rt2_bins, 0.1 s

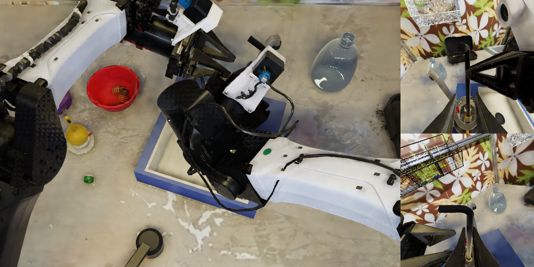R 394 -84 191, 89 -43 -15, -45 -81 -38, 11. L 421 -45 175, -30 -92 -24, -95 32 -4, 31. Camera 4 0 696, 48 0 -88, 0 -100 0

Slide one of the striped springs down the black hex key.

0 128 129 126 128 128 128 255 127 128 128 128 128 128 170
